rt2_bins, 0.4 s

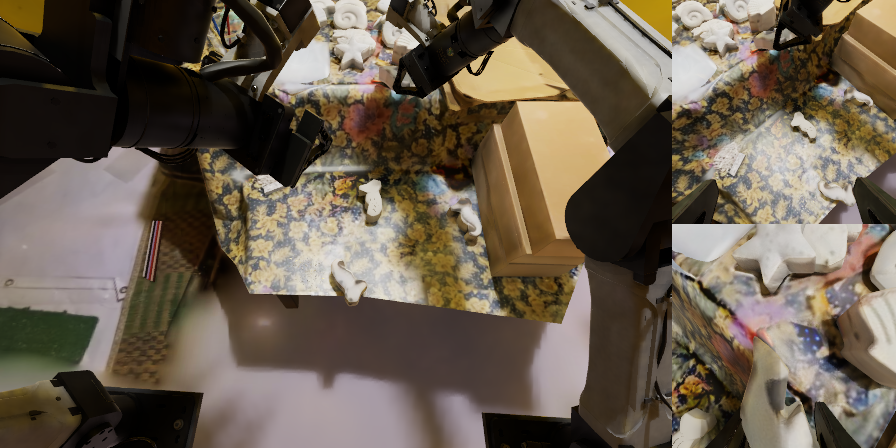R 537 -93 148, 36 45 -82, 73 -68 -5, 44. L 316 63 277, 57 -43 -70, -61 -79 0, 92. Camera 59 -9 551, 44 5 -90, 6 -100 -3

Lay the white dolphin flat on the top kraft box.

0 128 128 130 128 127 128 151 128 128 128 128 128 128 0
